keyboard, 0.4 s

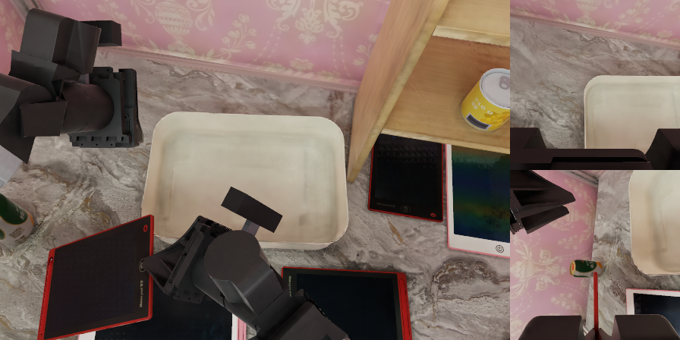R -137 573 126, -72 43 54, 51 86 1, 3. L -187 544 306, 14 83 54, 99 -12 -7, 40. Camera 775, 0 91 42, 100 -1 0

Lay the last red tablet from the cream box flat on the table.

R> a1 s2 x3 L> w1
